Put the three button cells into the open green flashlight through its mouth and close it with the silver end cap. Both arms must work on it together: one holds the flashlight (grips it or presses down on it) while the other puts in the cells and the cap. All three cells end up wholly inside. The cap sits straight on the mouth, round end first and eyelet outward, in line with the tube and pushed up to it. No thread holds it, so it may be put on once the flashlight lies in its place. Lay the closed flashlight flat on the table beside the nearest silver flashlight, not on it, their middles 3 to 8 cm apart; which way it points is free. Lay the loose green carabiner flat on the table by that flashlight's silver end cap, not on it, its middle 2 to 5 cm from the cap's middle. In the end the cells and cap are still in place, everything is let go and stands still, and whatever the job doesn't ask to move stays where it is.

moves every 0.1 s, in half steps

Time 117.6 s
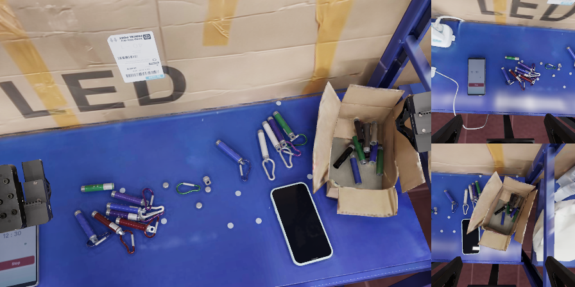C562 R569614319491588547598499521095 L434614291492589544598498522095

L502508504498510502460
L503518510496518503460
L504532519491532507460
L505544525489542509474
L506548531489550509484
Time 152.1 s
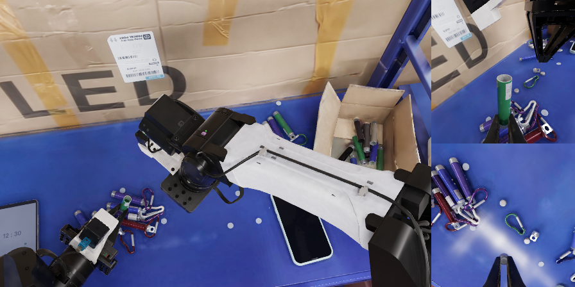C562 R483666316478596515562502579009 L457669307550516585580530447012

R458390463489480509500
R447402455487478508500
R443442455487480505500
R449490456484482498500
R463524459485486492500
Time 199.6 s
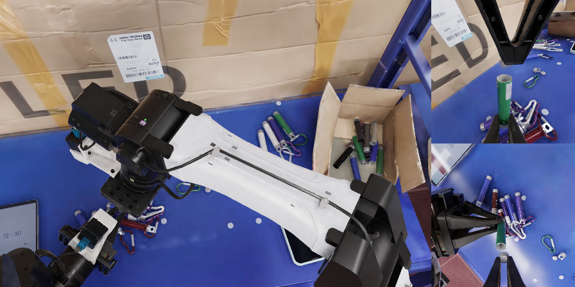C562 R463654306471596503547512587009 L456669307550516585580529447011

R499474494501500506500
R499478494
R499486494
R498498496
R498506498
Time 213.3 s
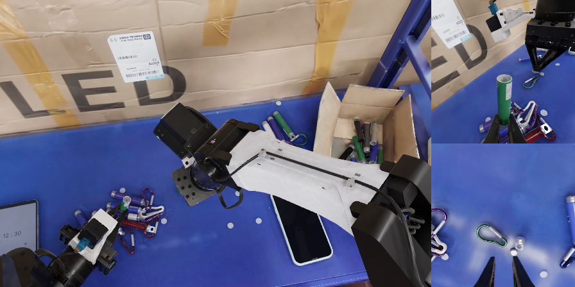C562 R489677322483596523585502553021 L457669307551515585580529447011

R522486499503504494500 L498504502
R520486498502504496500
R520486498502504496500
R520486498502504496500
R523486497503504494500
R523486497503504494500
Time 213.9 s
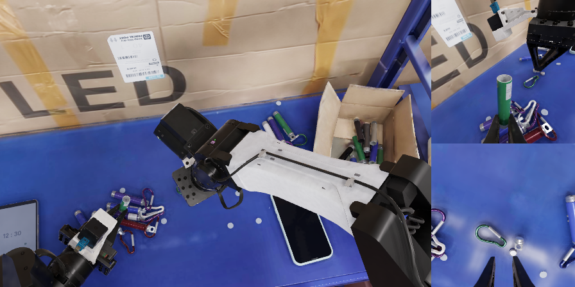C562 R490678322483596524585502553021 L457669307551516585580529447011

R520484498
R516484498
R516484498
R516484498
R517484496
R517484496
R515484496
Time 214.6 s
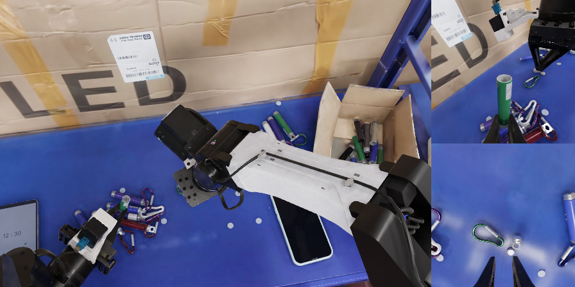C562 R491678322485596524585500552021 L457669307550516585580529447011

R512482497
R512480497
R510482499
R508484499
R508488499
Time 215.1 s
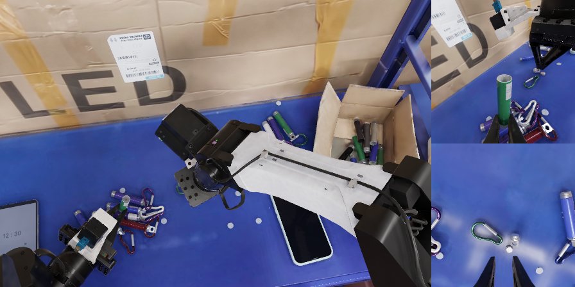C562 R491677322485596524585500552021 L457669307550516585580529447011

R506488499
R506488499
R506488499
R512488499
R518488500
R518488500
R512488501
R506490501
R502492500
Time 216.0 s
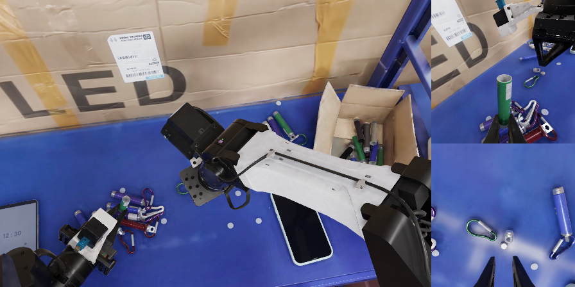C562 R493677322486596525586500551021 L457669307550516585580529447011

R502492500
R502492500
R502492500
R502492500
R502492500
R502492500
R502496500
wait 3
R500506500500500502500
R500512500502500502500
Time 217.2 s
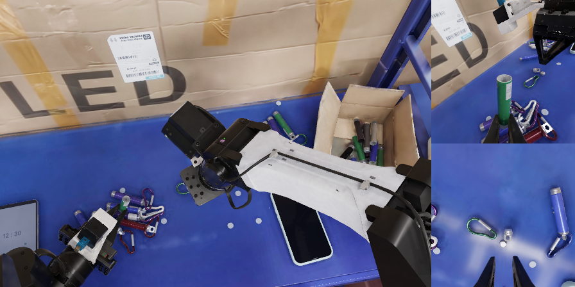C562 R494676322486596525586499551021 L457669307550516585580529447011

R498516500503500504500
R494514503505498507500
R489510507507498509500
R485506508507500509500
R485502508507500509500
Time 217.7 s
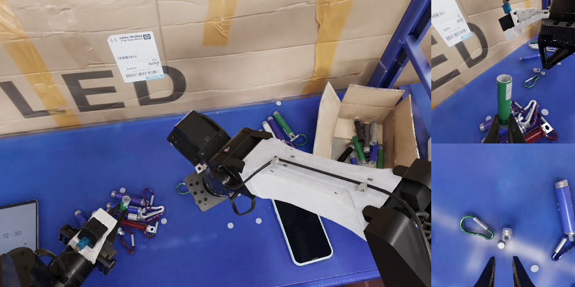C562 R495680321485595526586500552021 L457669307550516585580529447011

R487500508505500507500
R487498507503500506500
R489496505503500504500
R489496505
R492498503
R492498503
R492498503
R492498503
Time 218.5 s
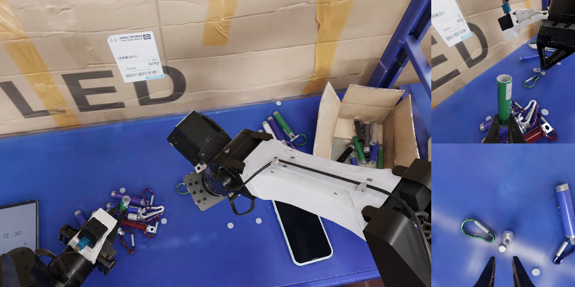C562 R494680322484595527586500552021 L457669307550516585580529447011

R492498503
R494498501
R496498502
hold
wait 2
R498506498
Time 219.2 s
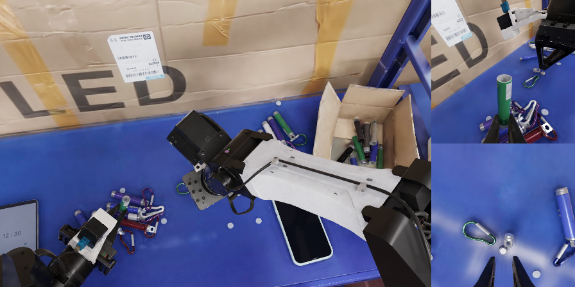C562 R494680323483594528586501552021 L457669307550516585580529447011

R498512496498500500500
R500512496
R500514496496500498500
R500520496
R501520494
R503526494495500495500
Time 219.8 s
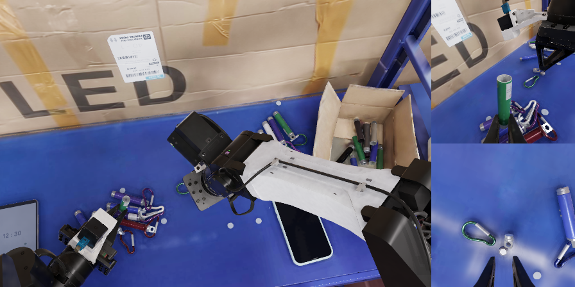C562 R494680323482594528586501552021 L457669307550516585580529447011

R503530494493500493500
R503530494493500493500
R503534492493500493500
R505540493491500491500
R505538493491500491500
R505542493491500491500
R505542491491500491500
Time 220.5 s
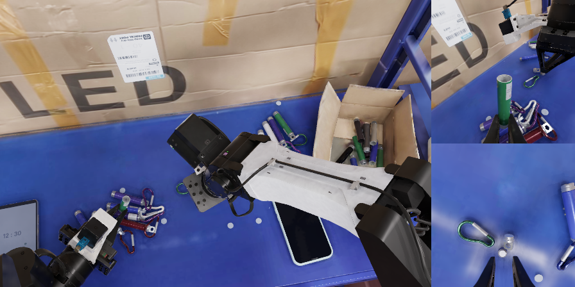C562 R494682322484595527586500552021 L457669307550516585580529447011

R505538493491500491500
R505540491491500491500
R505542491491500491500
R505538493491500491500
R507540491491500491500
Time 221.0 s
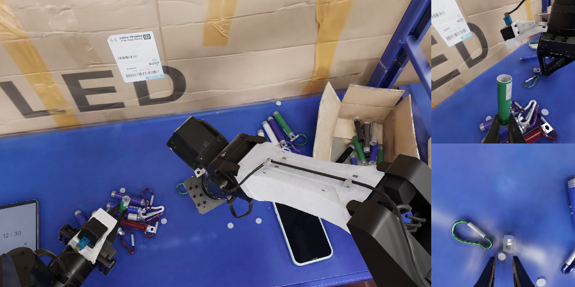C562 R495685322486596525586499552021 L457669307550516585580529447011

R507542491491500491500
R505538491491500493500
R500500500500500500500
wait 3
R496502502500500500500
R490504503502498502500
R490504503
R492506501
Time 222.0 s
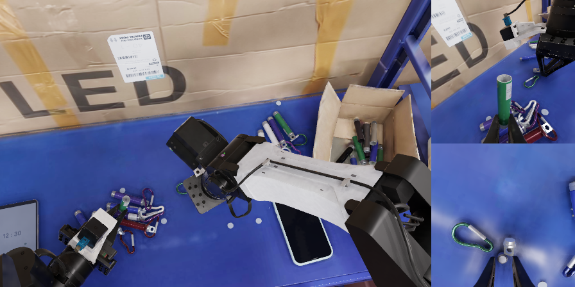C562 R494685322485595526586500552021 L457669307550516585580529447011

R494508499
R496508498
R498508496
R498510496
R498508496
R498510496
R498510496
R498510496
R499510494
R499510494
R498510496
R498510496
R498508496
R498510496
R498510496
R498510496
R498510496
R498510496
R500508496
R500508496
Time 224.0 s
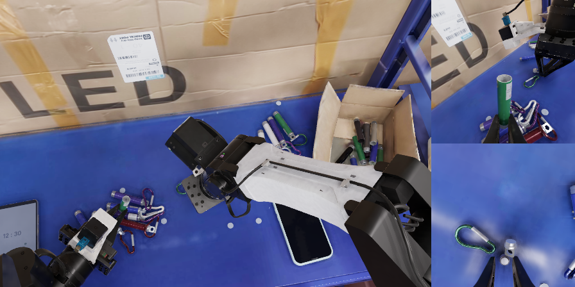C562 R493685322484595526585500552021 L457669307550516585580529447011

R500508496
R502508498
R502508498
R502508498
R502508498
R502508496
R505508493497500496500
R505508493
R505508495
R505508495
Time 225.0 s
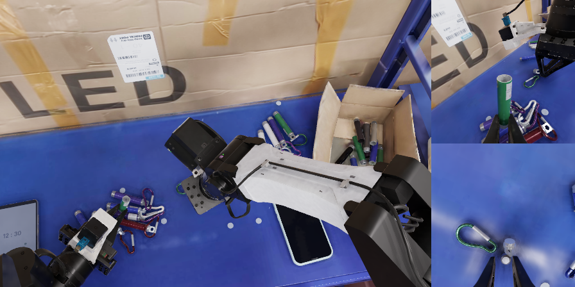C562 R493685322484595526585500552021 L457669307550516585580529447011

R504508497
R504508497
R504508497
R504508497
R504508497
R504506497
R502504498
R502504498
R502504498
R502504498
R502504498
R502504498
R502504498
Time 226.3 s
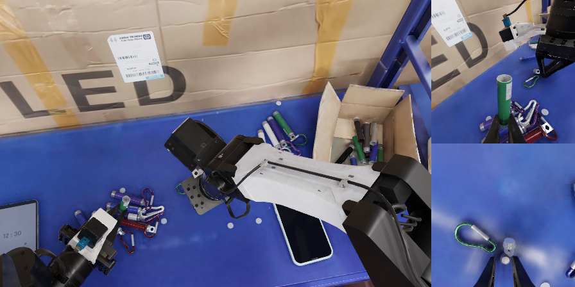C562 R493685322485596525585500552021 L457669307550516585580529447011

R502504498
R502504498
R502504498
R502504498
R502504498
R502504498
R502504498
R502504498
R502504498
R502504498
R502504498500500500486
R502504498500500500486
R506504499500500500493
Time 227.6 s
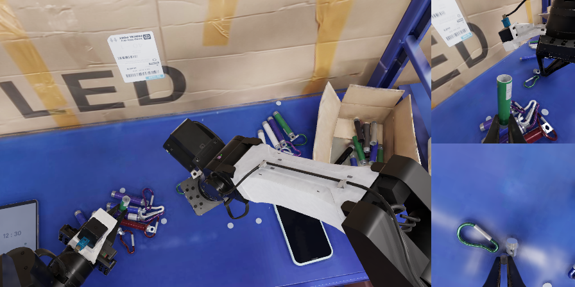C562 R493685321485595525585500553009 L457669307550516585580529447011

R506504501
R506504501
R506504501
R508496497
R511490495
R511474489
R514460486
R512430487
R505400489
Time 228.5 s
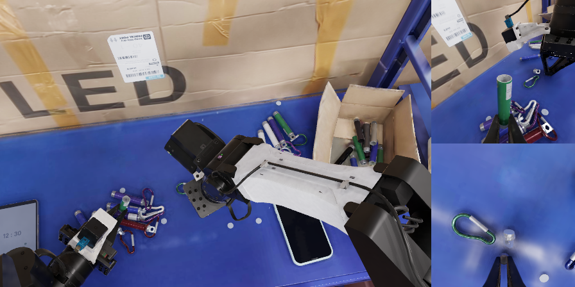C562 R496685319489597522585498553009 L457669307550516585580529447011

R481368494503490506500
R452340498504480515500
R435330490502468520500
R432334476498458520500
R425358457494450517500
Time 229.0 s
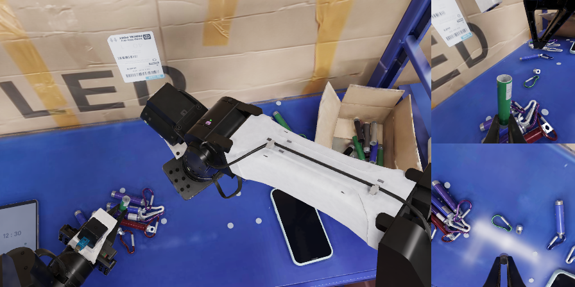C562 R486661320481596521577501564009 L457669307550516585580529447011

R416384446490446515500
R419434438487450508500
R432472442487458505500
R450486448487468505500
R456478461493476507500
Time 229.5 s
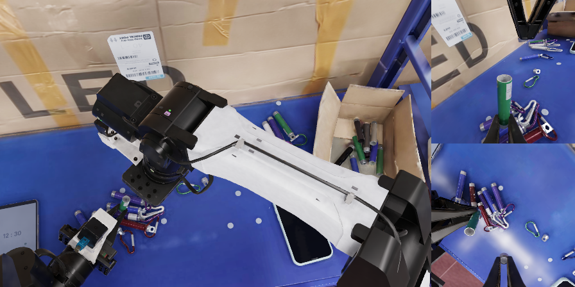C562 R472654311476597509558507581009 L457669307550516585580529447011

R457466473497480512500
R460466479498484514500
R466472482498486514500
R470478484498488514500
R469480486498488514500
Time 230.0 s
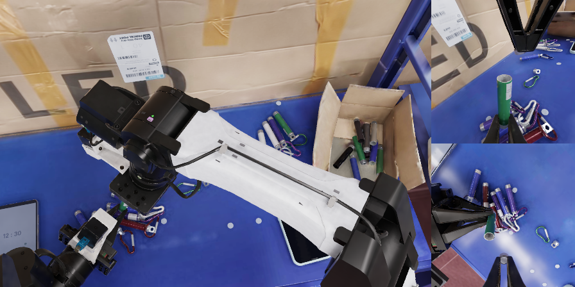C562 R467654307475597504553510585009 L457669307550516585580529447011

R467476488500488514500
R465474490500490514500
R467472492502490516500
R473470493502492514500
R478468495502494514500
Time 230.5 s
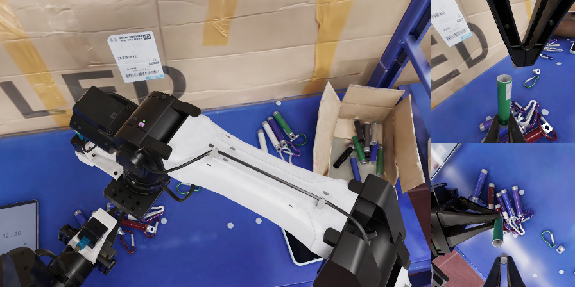C562 R465655306475597503550511586009 L457669307550516585580529447011

R480468498502494514500
R480468498502496514500
R480468498502496514500
R480468498502496514500
R480468498502496514500
R480468500502496514500
R482470500502496514500
R486470500503496512500
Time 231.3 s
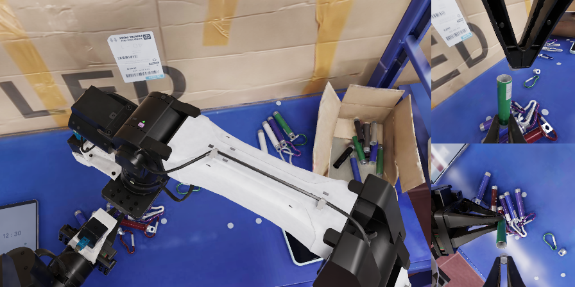C562 R464655306472596502548512587009 L457669307550516585580529447011

R488472501503498510500
R492474501503498508500
R492474501503498508500
R492474501503498508500
R492474501503498508500
R492474501503498508500
R492474501503500508500
R494474501503500508500
R496478502503500506500
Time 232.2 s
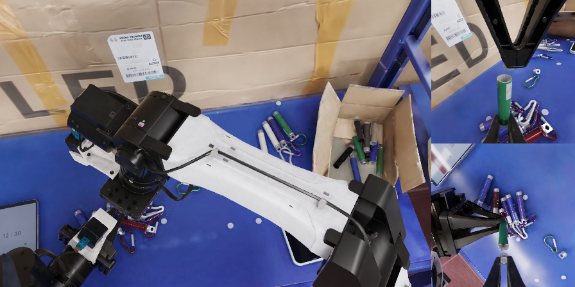C562 R463654306471596502547513587009 L457669307550516585580529447011

R496478500
R498478500
R498480500
R498480500
R498480500
R498480500
R496486500
R494490501502500504500
R496498502500500502500
R496504500
R498504500
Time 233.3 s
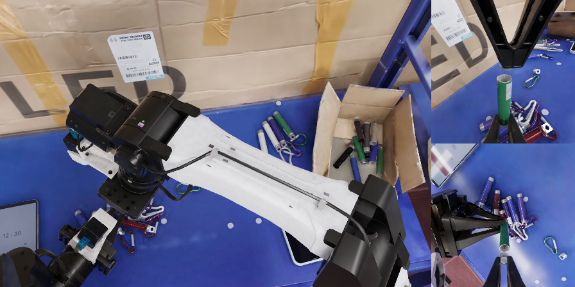C562 R462654306470595502547513587009 L457669307550516585580529447011

R498510500498500498500
R500516500
R500516500
R500524500497500496500
R500530500495500493500
R500528500495500493500
R500534500495500493500
R502534498495500491500
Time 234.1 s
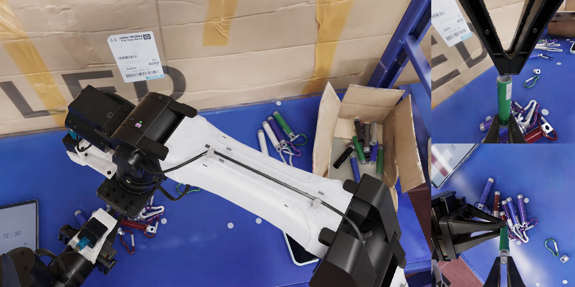C562 R462655306470595502547513587009 L457669307550516585580529447011

R504530498495500493500
R504528498495500493500
R504524498497500494500
R504524498497500494500
R504524498497500494500
R504524498497500494500
R504524498497500494500
R504524498497500494500
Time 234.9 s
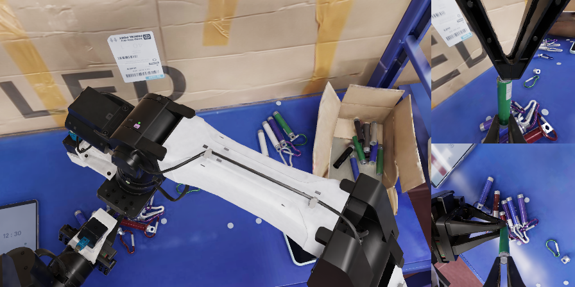C562 R462656306471596501547513587009 L457669307550516585580529447011

R504522498497500494500
R500500500500500500500
R500500500
L500496500
L500496500
R500490500 L500496500
R500482500 L500496500
R500468500 L502496500
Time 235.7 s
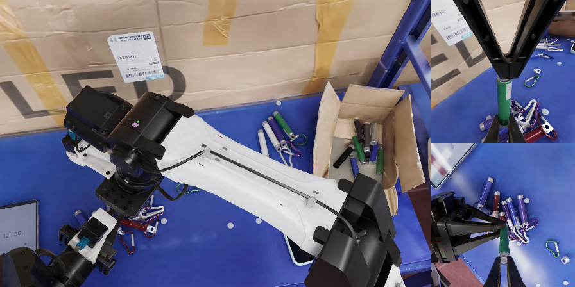C562 R461656306471596501547513587009 L456669307550516585580529447011

R502456498500500502500
R506464497
R513476493500500502500
R513496493
R513504495
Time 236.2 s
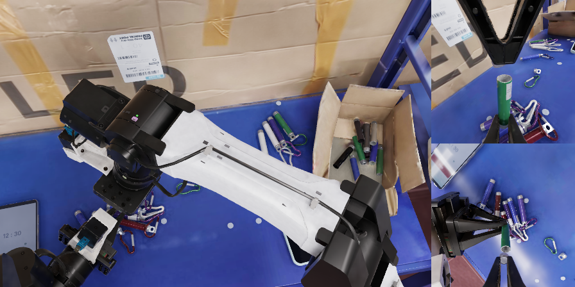C562 R462654306472596501547513587009 L456669307550516585580529447011

R508496497
R504482500503500508500
R502468502505500511500
R502466502505500511500
R502466502505502511500
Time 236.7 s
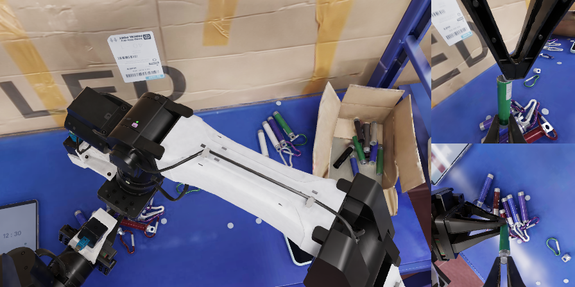C562 R462657306472596500547513587009 L456669307550516585580528447011

R504466502505502509500
R504466502503502508500
R504466500503502508500
R504466500503502508500
R504466500503502508500
R504466500503502508500
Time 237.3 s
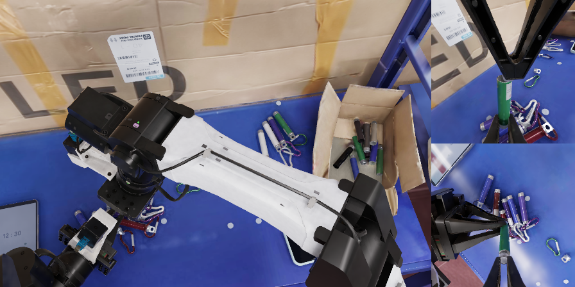C562 R462656306472596500547513587009 L456669307550516585580529447011

R504468500503502506500
R502470500503502506500
R502478502
R502486502
R502488502
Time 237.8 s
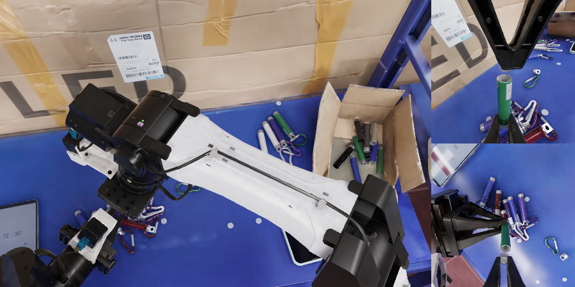C562 R462654306470595501547514587009 L457669307551516585580529447011

R502488502
R502488502
R502488502
R502488500
R500490500
R500490500
R500494502
R502496502
R500496502
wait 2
R502502502498500500500
R506506503498502498500
R506508501
R504514500497500496500
R504518500497500496500
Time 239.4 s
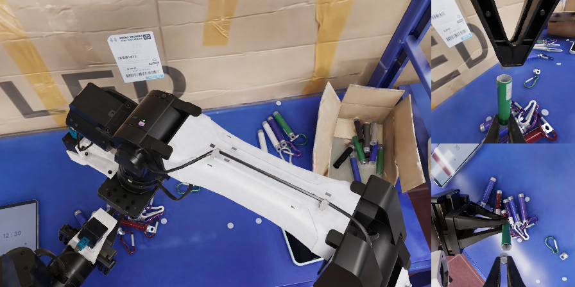C562 R462653305469595501546514587009 L457669307551516585580529447011

R504522502497500494500
R504528502497502494500
R504532502495502491500
R504538502495502491500
R502542502495500489500
R502548502493500489500
R504552502493500487500
R504556502492502487500
R504550502493502489500
R504544502493502489500
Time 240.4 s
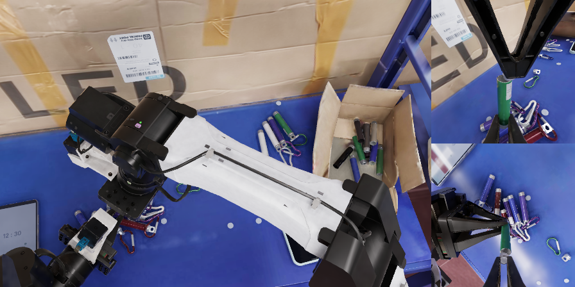C562 R462656305471596500547514587009 L457669307551516585580529447011

R504538502495500491500
R504538502495500491500
R504538502495500491500
R504538502495502491500
R504538502495502491500
R504534502495502491500
R504532500495500491500
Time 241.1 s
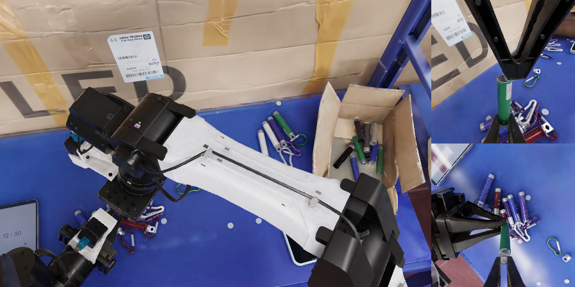C562 R462657306471596500547514587009 L456669307550516585580529447011

R504532500495500491500
R500500500500500500500
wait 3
R502508500
R502512502498500498500
R498512504
R495508505500500500500
R495508505
R495508505
R495508505
R495508505
R495508505
R495508505
R496508503
R496508503
R496508503
R496508503
R496508503
R496508503
R496510503
R498510504
R498510504
R498510504
R498510504
R498510504
R498510502
R500510502
R500510502
R500512502
R500510502
R500512502
R500512502
R500516502
R500520502
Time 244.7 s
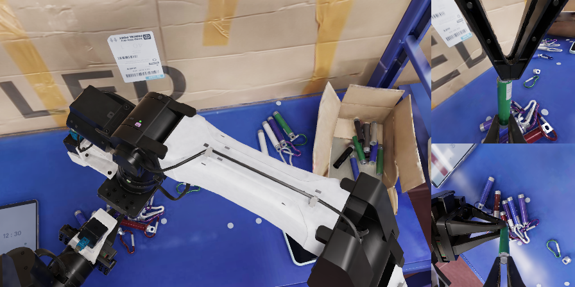C562 R461656306470595500547515587009 L457669307551516585580529447011

R500520502
R502520500
R500518502
R498518502
R498518502
R500518502
R500516502
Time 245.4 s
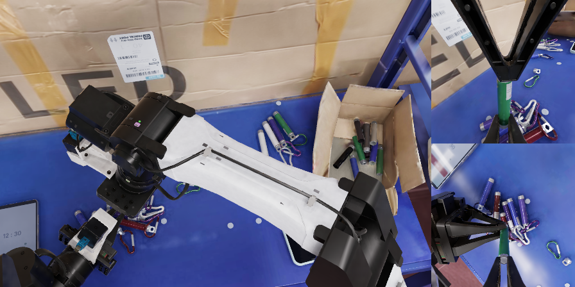C562 R461657306470595500547515587009 L456669307550516585580529447011

R500516502
R500516502
R500514502
R500514502
R500514502
R500514502
R500514502
R500512500
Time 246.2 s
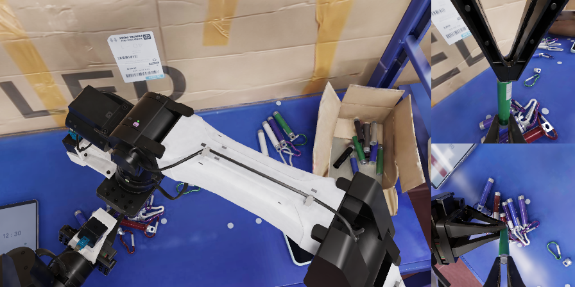C562 R461657307470595500547515587009 L456670307550517585580528447011

R502512500 L500496498
R502510500 L500496498
R502510500 L502494498
R502510500 L502494498
R502510500 L502494498
R502510500 L502494498
R502508500 L504494498
R502508500 L502494498
R502508500 L502494498
R502508500 L502494498
R502508500 L504494498
R502506500 L502494498
R502506500 L502492498
R502506498 L502492498
R500506500500500500500 L504492498501500494490
R498506504502500502500 L504492498496500485490
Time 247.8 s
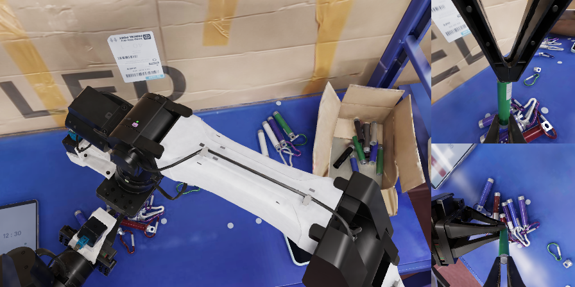C562 R460658307470595500547515587009 L456670307549518585581525448011

R493506505 L502492500492498479490
R493506505 L502490500491498475490
R493506505502500502500 L502490500489498473490
R493506505502500502500 L502490500489498473490
R498506504 L504490500494500481490
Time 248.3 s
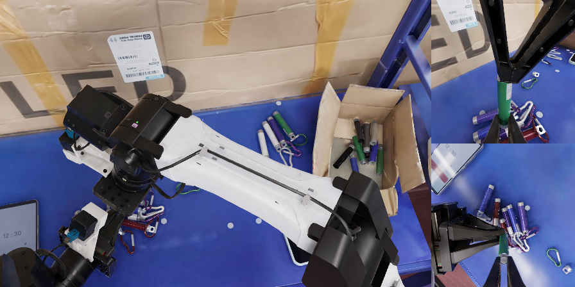C562 R458658308467594502546515588009 L456670307549518585586508449011

R502508500 L504490500499500488490
R504508498 L502490500
R506508499 L502490500
R506510497 L502490500506502501490
R506510497 L502490500506504503490
